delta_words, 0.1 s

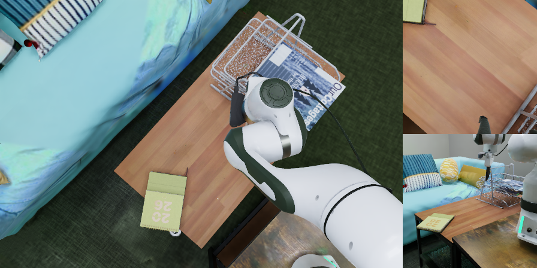R 134 922 185, -4 100 3, 8 -2 100, 38. Camera 1168, -1 99 16, 100 1 0

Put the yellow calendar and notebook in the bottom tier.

R left 69 down 9 near 57 ccw 27 tipright 3 open 6
